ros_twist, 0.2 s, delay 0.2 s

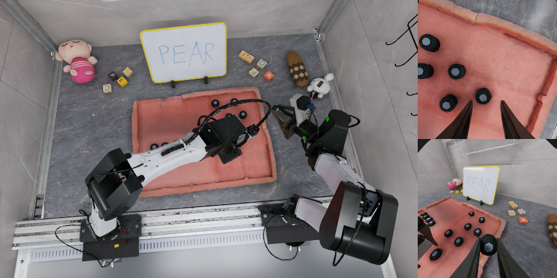R 328 -278 139, 76 60 -25, 60 -80 -6, 28. L 232 -124 50, 12 -37 -92, -93 -36 3, 48. Camera 26 -27 827, 30 -2 -95, -8 -100 0

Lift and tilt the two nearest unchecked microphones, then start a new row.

right_twist: {linear: {x: 0.000, y: -0.001, z: -0.003}, angular: {x: 0.00, y: 0.00, z: -0.03}}
right_gripper: {position: 0.017}
left_twist: {linear: {x: -0.009, y: -0.002, z: 0.001}, angular: {x: 0.00, y: -0.01, z: -0.03}}
left_gripper: {position: 0.048}
